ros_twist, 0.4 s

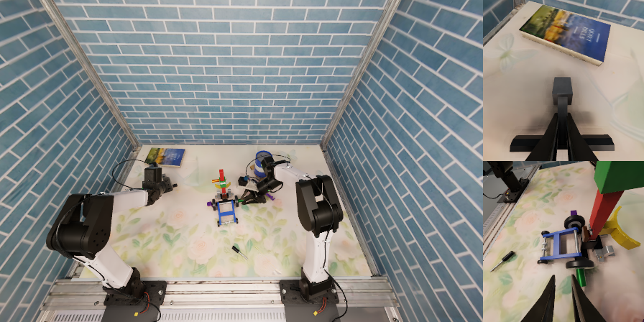R 324 -79 75, -22 75 -62, 97 15 -17, 23. L 437 316 37, 68 19 -70, 31 -95 5, 12. Camera -53 -58 801, 64 -1 -77, -1 -100 1

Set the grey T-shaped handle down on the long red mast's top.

right_twist: {linear: {x: -0.074, y: 0.014, z: 0.018}, angular: {x: -0.33, y: -0.60, z: -0.03}}
right_gripper: {position: 0.022}
left_twist: {linear: {x: -0.024, y: -0.137, z: 0.024}, angular: {x: -0.52, y: 0.14, z: -0.15}}
left_gripper: {position: 0.000}
